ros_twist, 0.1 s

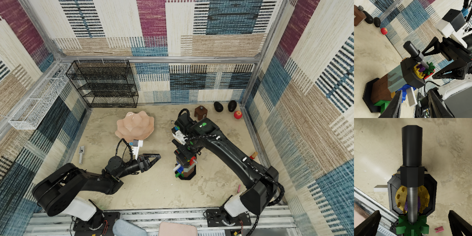R 229 -126 211, 18 13 -98, 64 -77 2, 92. L 229 19 178, 33 -94 7, -60 -15 79, 35. Camera -132 -73 893, 64 -1 -77, -3 -100 -1

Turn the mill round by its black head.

right_twist: {linear: {x: 0.000, y: 0.000, z: 0.000}, angular: {x: 0.00, y: 0.00, z: 0.00}}
right_gripper: {position: 0.093}
left_twist: {linear: {x: -0.018, y: 0.019, z: -0.003}, angular: {x: 0.09, y: -0.22, z: 0.00}}
left_gripper: {position: 0.035}
